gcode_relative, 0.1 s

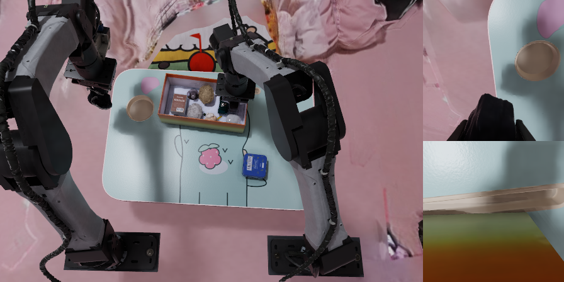R 407 -53 37, -1 -5 -100, -12 -99 5, 31. L 391 292 147, 1 13 -99, -11 -99 -13, 44. Camera 57 3 819, 28 1 -96, 2 -100 0

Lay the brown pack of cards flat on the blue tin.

T1 G91 G1 X1.5 Y12.6 Z19.5 A0.5 B-0.8 C-0.1 S33.0
T2 G91 G1 X0.0 Y0.0 Z0.0 A0.0 B0.0 C0.0 S38.2
